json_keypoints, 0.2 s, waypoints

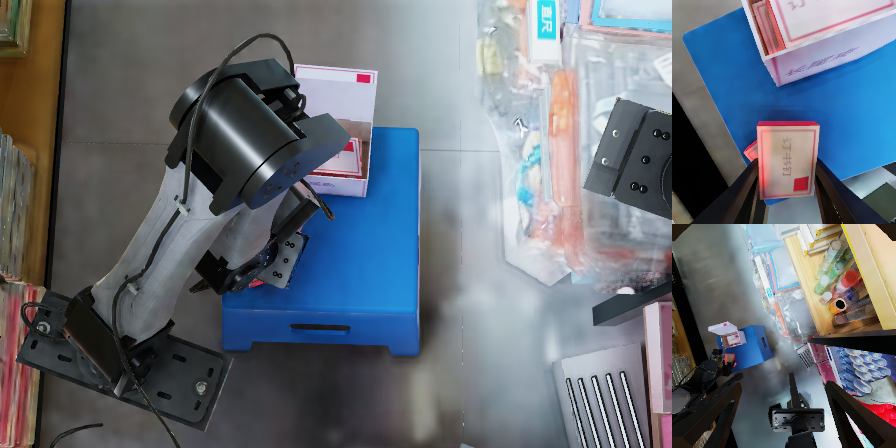R 277 -175 783, 46 0 -89, -1 -100 0, 92. L 197 157 311, 29 -3 -96, -6 -100 2, 54. Camera -9 0 1459, 22 7 -97, 34 -94 1
{"right": {"points": [222.5, -175.1, 890.0, 277.5, -119.3, 783.2, 276.8, -231.3, 783.1]}, "left": {"points": [162.3, 160.6, 425.5, 195.2, 119.4, 311.5, 199.5, 193.7, 310.2]}}

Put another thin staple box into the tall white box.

{"right": {"points": [222.3, -175.1, 890.1, 277.4, -119.4, 783.4, 276.6, -231.4, 783.3]}, "left": {"points": [163.5, 163.9, 470.0, 190.2, 122.6, 356.4, 203.4, 181.9, 354.3]}}
